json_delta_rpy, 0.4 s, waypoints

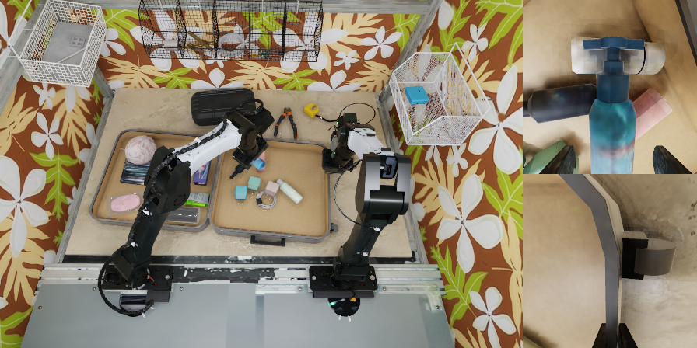R 354 -294 52, 7 15 -99, -8 -98 -15, 9. L 392 -31 72, 21 -12 -97, 73 -64 24, 61. Camera -150 -43 958, 47 -2 -88, 0 -100 2

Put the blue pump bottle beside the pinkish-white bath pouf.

{"right": {"grip": 0.05}, "left": {"position": {"x": 1.1, "y": -1.2, "z": -15.5}, "rotation": {"roll": -0.3, "pitch": 0.0, "yaw": 0.0}, "grip": 0.68}}
